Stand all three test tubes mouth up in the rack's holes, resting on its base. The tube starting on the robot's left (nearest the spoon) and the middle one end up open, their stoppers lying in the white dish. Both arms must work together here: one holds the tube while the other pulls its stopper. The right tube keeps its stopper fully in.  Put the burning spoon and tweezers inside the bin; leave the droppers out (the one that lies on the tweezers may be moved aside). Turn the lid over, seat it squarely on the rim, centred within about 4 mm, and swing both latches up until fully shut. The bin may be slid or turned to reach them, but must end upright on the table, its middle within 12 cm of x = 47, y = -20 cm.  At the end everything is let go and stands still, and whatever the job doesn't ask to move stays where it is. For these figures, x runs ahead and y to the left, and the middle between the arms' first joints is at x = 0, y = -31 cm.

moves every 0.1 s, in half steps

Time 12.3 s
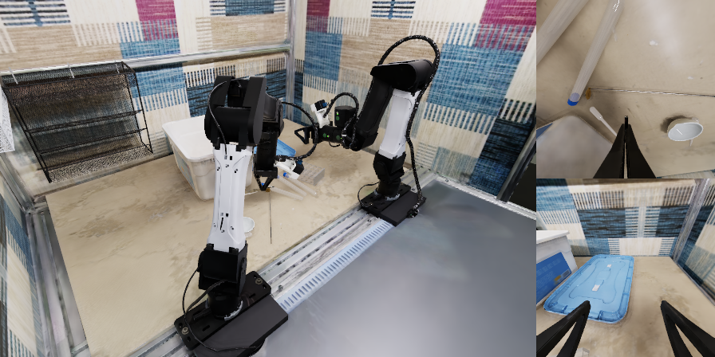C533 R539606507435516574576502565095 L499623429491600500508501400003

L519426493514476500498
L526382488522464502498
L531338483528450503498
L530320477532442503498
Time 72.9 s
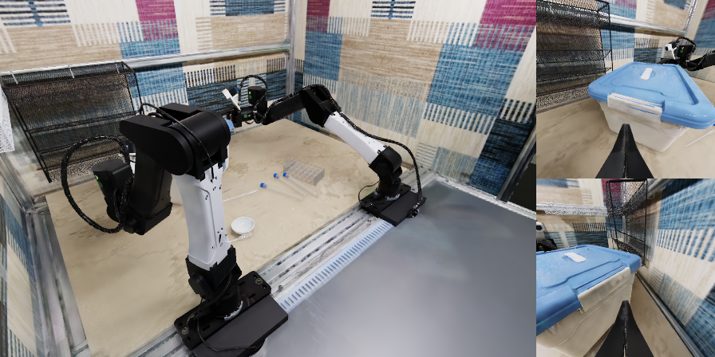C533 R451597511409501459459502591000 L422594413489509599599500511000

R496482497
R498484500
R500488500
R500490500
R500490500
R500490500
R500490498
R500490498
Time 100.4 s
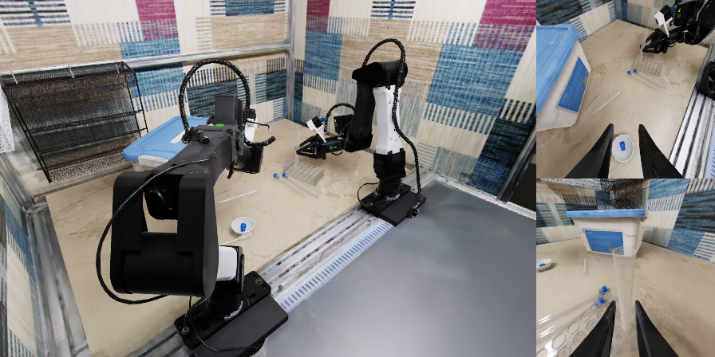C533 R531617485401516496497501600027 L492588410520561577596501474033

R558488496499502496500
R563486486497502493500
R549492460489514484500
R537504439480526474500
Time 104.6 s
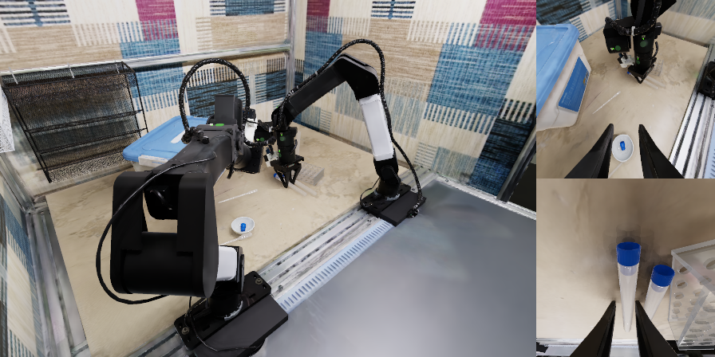C533 R522637454510599487578500562027 L492588410520561576596501474033

R502504498
R502502498500500500480
R502502500500500500480
R500502498500500500489
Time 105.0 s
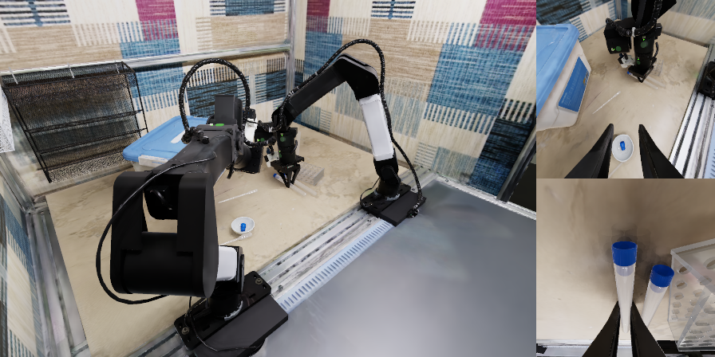C533 R522637454511599488578499562013 L492588410520561576596501474033

R498502498500500500494
R498502498500500500494
R498502500500500500494
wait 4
R500482498
R500462498
R498436500503498507490
R500410502504496511490
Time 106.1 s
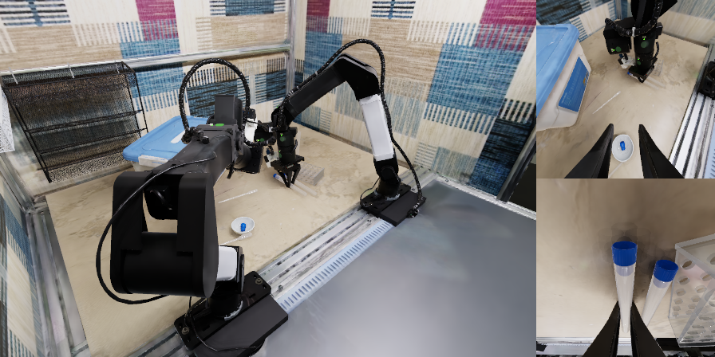C533 R522635453511599487578499563013 L492588410520561576596501474033

R495380505514484537490
R491358505523472559490
R491362503531458580490
R487376504535450591490
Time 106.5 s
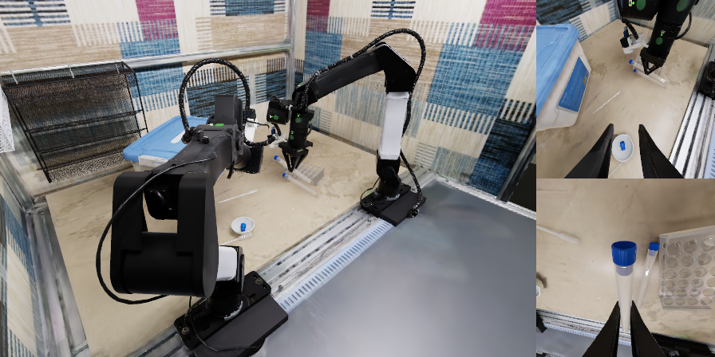C533 R524618451485599495567513573013 L492588410520561576596501474033

R476408508540446598490 L510494514502502498500
R462422512543442605490 L522490528507504497500
R453426512544442609490 L548474565515508492500
R445416515545440617490 L569460595524512490500
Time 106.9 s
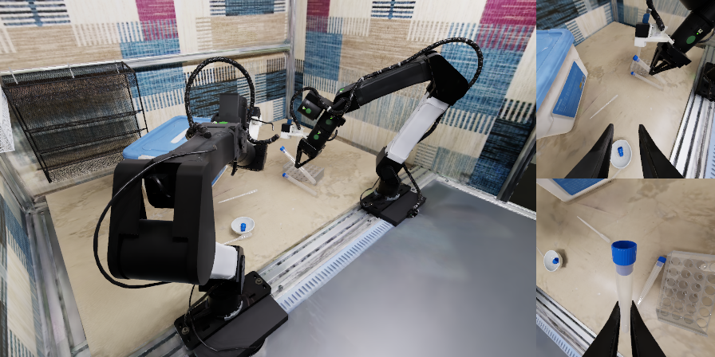C533 R527614449446584499537525590013 L497588415524560576595501470033

R439404512548440622490 L585442622535514486500
R440392508551436628490 L593428635541514483500
R443386502550440622490 L587420630544512481500
R449378500551442618490 L581418621544512481500
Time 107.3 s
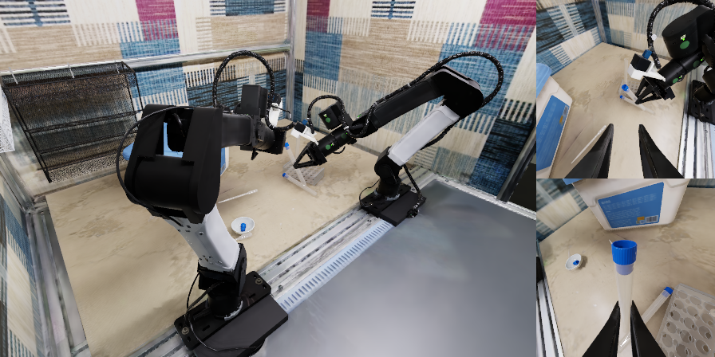C533 R524614450415552491503523597013 L511583433534548580592500461033

R456376497546452601490 L560430591537508484500
R466380498543462584490 L544444566529506487500
R476388500536476565490 L526460539520504491500
R481406503530486550490 L517472521514502492500
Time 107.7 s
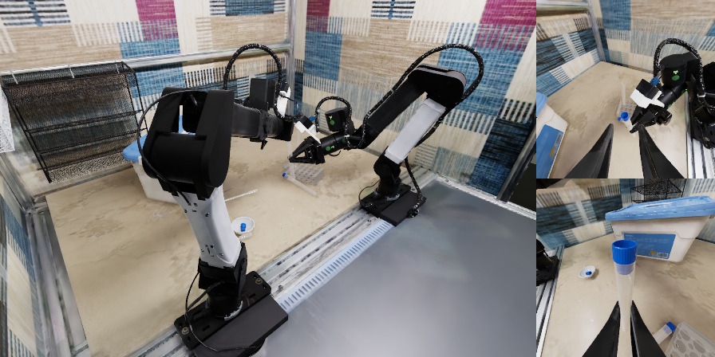C533 R520606449406527480482511598013 L516576443538537585591502459033

R489428504523492534490 L510484512507502493500
R493446507518496525490 L509492508505502495500
R496456510515500519490 L509494506
R496460511513502516490 L509496506
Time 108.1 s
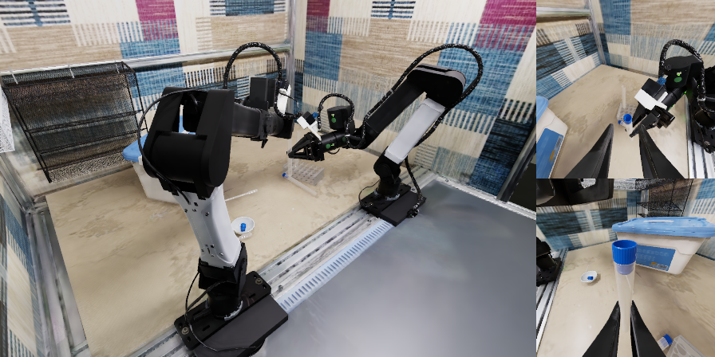C533 R519602449405520478479505598013 L517575444538535586591502459033

R496466510510502514490 L507498505
R497474508508502512490 L506500503
R497484506505500507490 L504500501
R497490504
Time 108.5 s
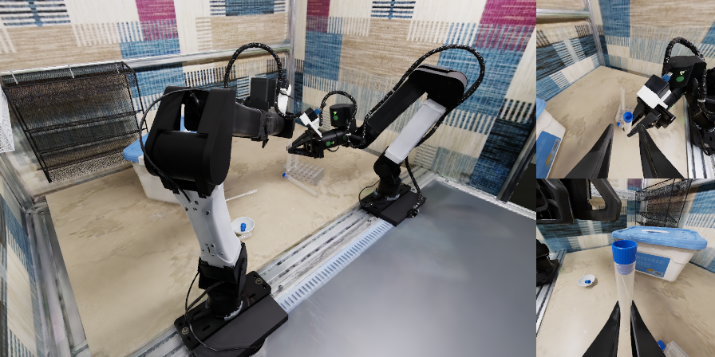C533 R519599450403516479479500598013 L517575444539533586591501458033

R498496502
hold
hold
L507508509500500502496
L513514520
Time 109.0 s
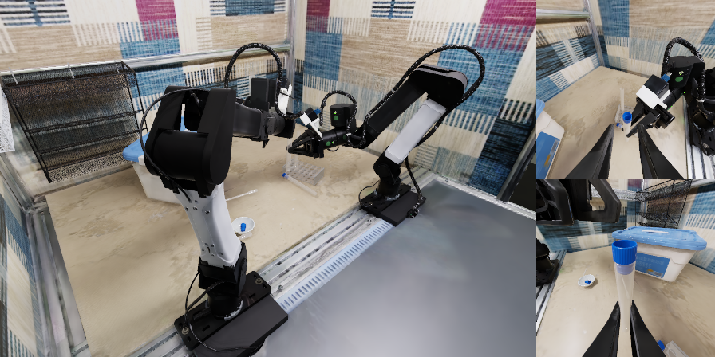C533 R519599450403516479479500598013 L518575445540534585591500458031

L517518531500500500494
L518514538
L512504537
L510498534
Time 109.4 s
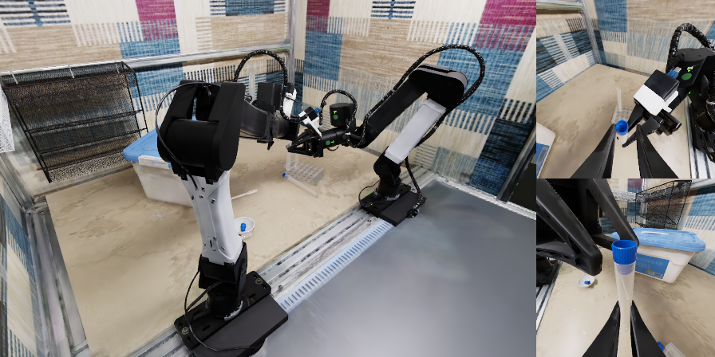C533 R518598450403515479479499598013 L522579450541535584590500456027

L504492523
L500492512
L497492506
L495492505
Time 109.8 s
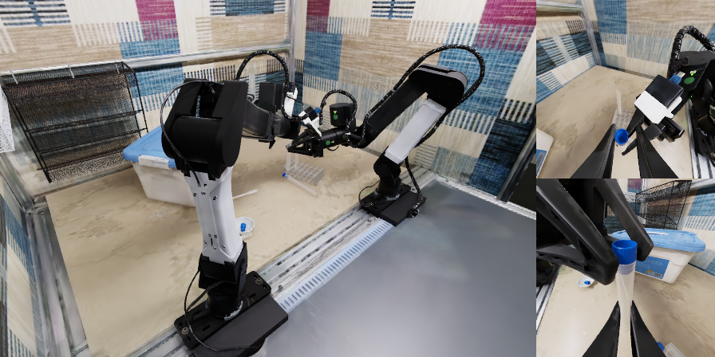C533 R518598450403515479479499598013 L523579451541534584590500456027

L495494503
L495494503
L495494503
L495496503
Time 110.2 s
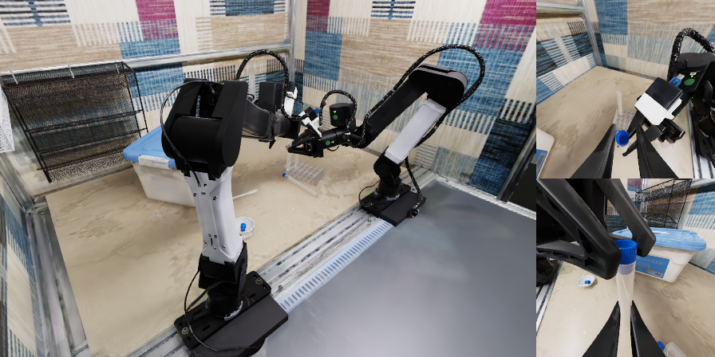C533 R519598450403516479479500598013 L522579452541534585590500457027

L498498502
hold
L498500500498500502480
L500500500498500502480
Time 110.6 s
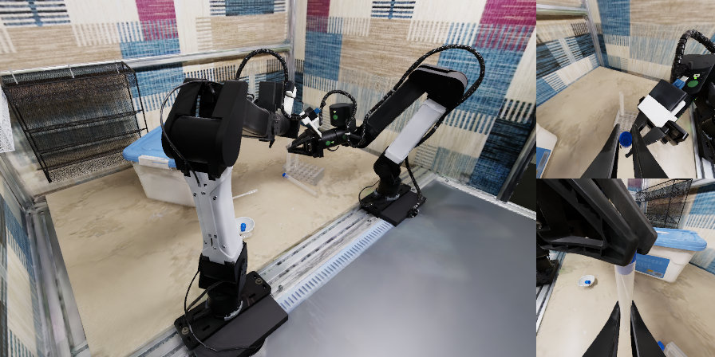C533 R519598450403516479479500598013 L521578452539533586591501459015

L502500498498502500491
L502502498500502500494
L502502498500502500494
L502502498500502500494
R502506500 L503492496
R502510500 L503484496
R500514500 L503472496
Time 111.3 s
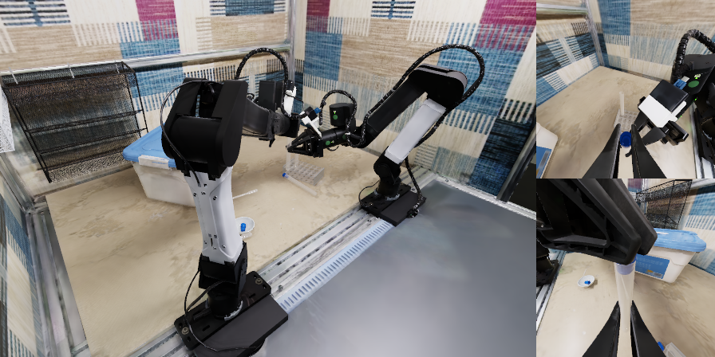C533 R518598450403515479479499598013 L521578452538534586591501459014

R502518500 L503462496
R502524498 L505454497
R504530499497502495490 L505448497
R507532497495502493490 L505450497507504497490
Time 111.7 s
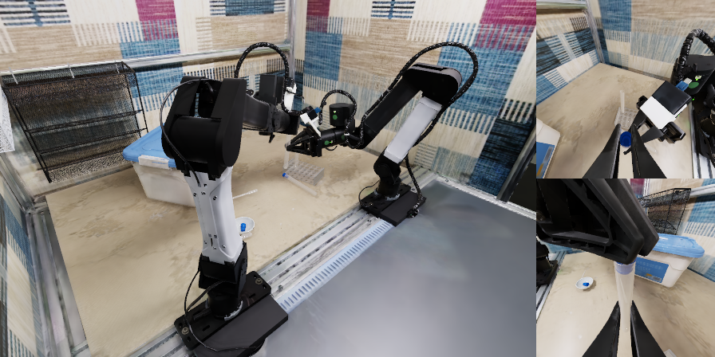C533 R517597450403512478478496597013 L521577452538538584591500459014

R509534497493504491490 L505452497509504495490
R511536496494504489490 L507454497511504496490
R511536498492504488490 L505456497511504496490
R511536498492504488490 L505454497513502496490
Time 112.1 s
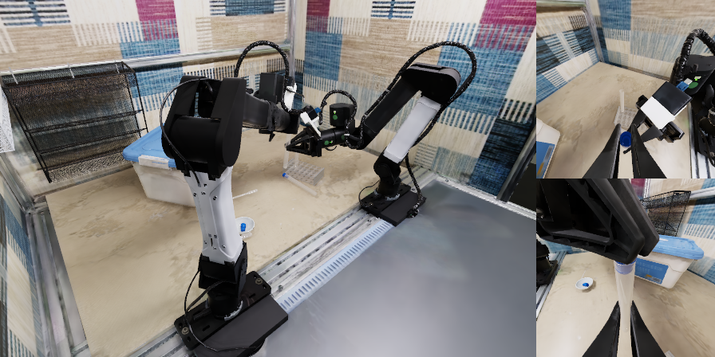C533 R517597450403511478477495597013 L521577452538539584591500459014

R510536500492504488490 L505454497513502496490
R508536499492504488490 L502456498513502496490
R506532501492504488490 L500454500513500496490
R506530501492504488490 L500452502515500494490
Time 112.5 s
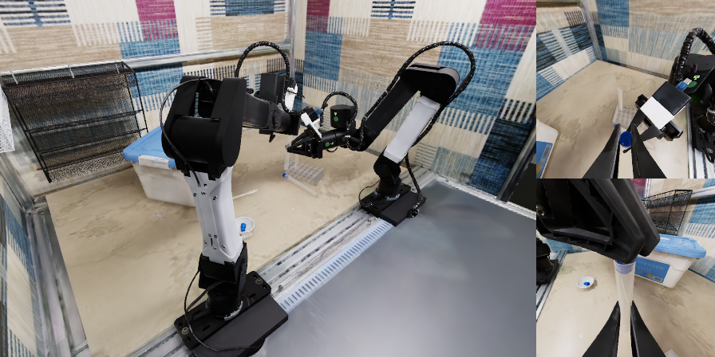C533 R518598449403511478477495597013 L522578451539541583591499458014

R506526503492504488490 L499450504515500494490
R504526503494504489490 L499450504515500494490
R504524503494504489490 L499450504515500494490
R504526503492504488490 L499454504515500496490
R505526505492504488490 L499458506513498496490
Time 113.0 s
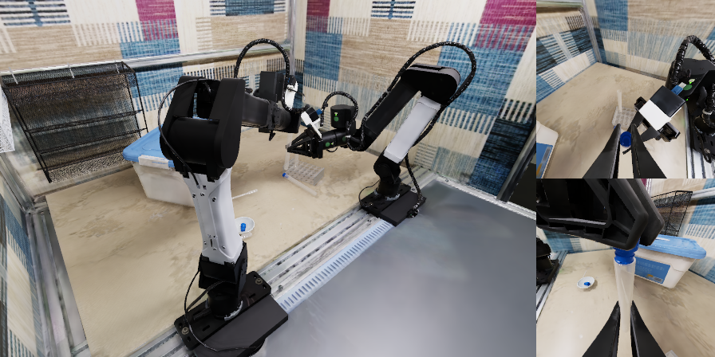C533 R519601449403515479478499598013 L522570451540534585590500457014

R505526505492504488490 L499468508511498498490
R495476503505498509490 L497552504487498506490
R488448502513494520490 L501644506459498513490
R486446500515494521490 L501666508453498516490
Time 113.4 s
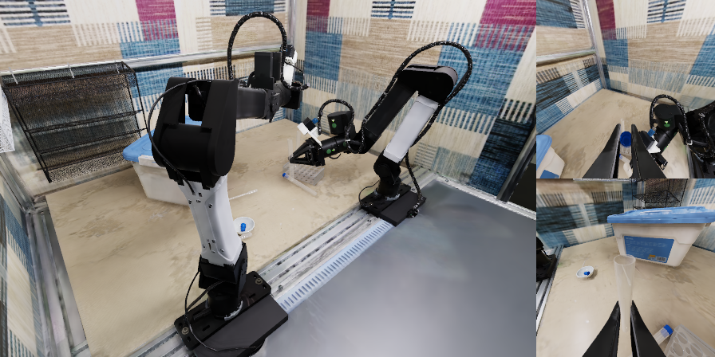C533 R520608450405523481482507598013 L522556452542518589590502457014

R488448500513494520490 L499642504457498513490
R490456498511494518490 L498594498470500509490
R494472497508494514490 L497546493483500505490
R496484497505496507490 L497520493491500503490
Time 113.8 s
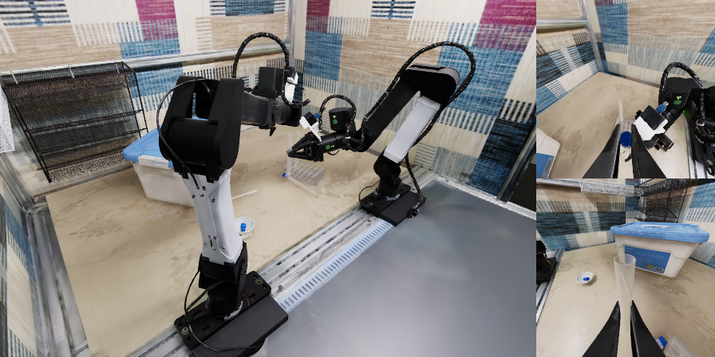C533 R519602450403517480480501598013 L523570452541531586590500457014

R498492498 L497512495493500503490
L499506496
hold
L500496500
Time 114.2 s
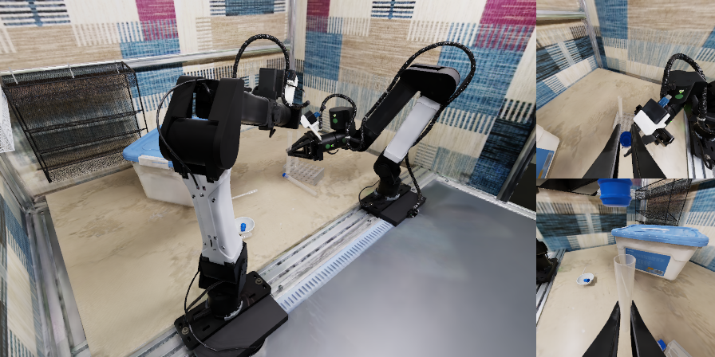C533 R519601450403516479479500598013 L522572452540535585590500457014

L498492502
L500492502
L500492500
L502492500
L500492502
R500504500 L500492502
R500504500 L500492502
R512502514500504498490 L491498490496496499490
R521502530500506498490 L483504479489494502490
R545498556498510498490 L460520451475488506490
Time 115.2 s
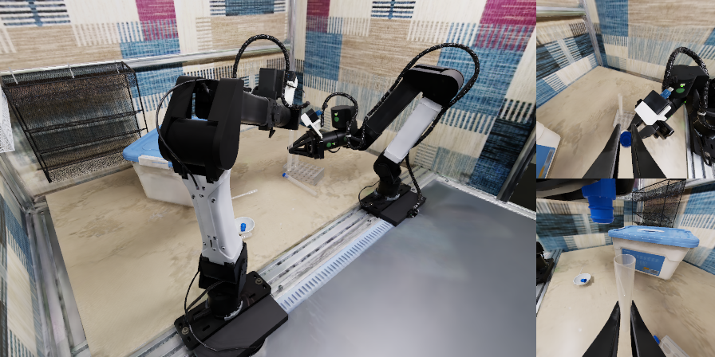C533 R521600454403515483483499599013 L522573450539538584591500458014

R561498571498510498490 L440532423460482507490
R574496577496508497490 L418556397445474511490
R575496572496504497490 L403584380433468513490
R564502553494500497490 L399618375424468516490
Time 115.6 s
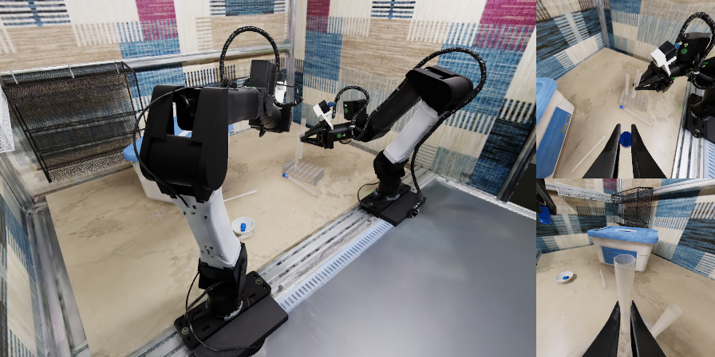C533 R532598471401515497497497600013 L511575438529554579594497467014

R554510538492496497490 L402640372420468515490
R538530517490492496490 L408658373420470515490
R525546506490490496490 L412662372424470516490
R517556497490490498490 L416656374429472514490
